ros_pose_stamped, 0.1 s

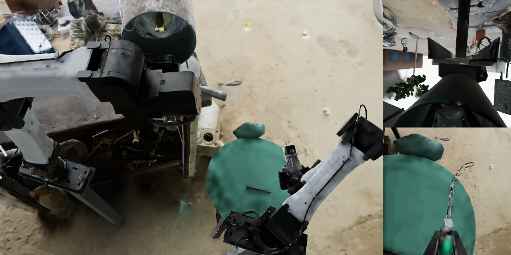R 292 -381 -182, 64 17 -75, 42 -90 15, 19. L 225 28 333, 91 13 -40, -17 98 -7, 29. Camera -151 -154 785, 46 14 -88, 30 -95 0
right_pose: {position: {x: 0.2921, y: -0.3807, z: -0.1816}, orientation: {x: -0.908, y: -0.228, z: -0.351, w: 0.003}}
right_gripper: {position: 0.0190}
left_pose: {position: {x: 0.2250, y: 0.0279, z: 0.3330}, orientation: {x: -0.090, y: 0.832, z: 0.018, w: 0.546}}
left_gripper: {position: 0.0293}

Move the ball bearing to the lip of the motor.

right_pose: {position: {x: 0.2949, y: -0.3739, z: -0.1541}, orientation: {x: -0.897, y: -0.229, z: -0.376, w: 0.028}}
right_gripper: {position: 0.0000}
left_pose: {position: {x: 0.2242, y: 0.0274, z: 0.3300}, orientation: {x: -0.088, y: 0.838, z: 0.021, w: 0.538}}
left_gripper: {position: 0.0000}
